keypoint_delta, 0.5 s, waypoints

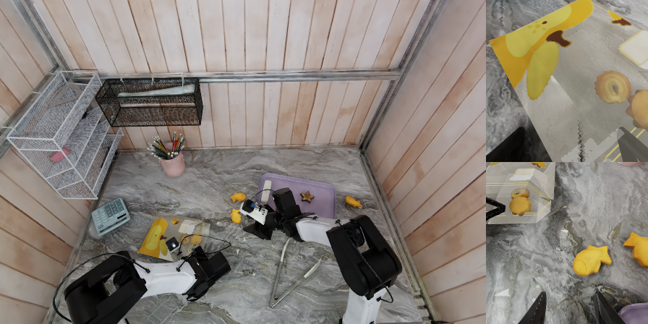R 3 843 418, -77 59 25, 30 -2 96, 47. L -225 879 303, -48 64 60, 79 1 62, 93. Camera 894, -1 77 64, 100 2 0

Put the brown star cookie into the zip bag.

R562488516496490523501486512 L498505496502513490501505492
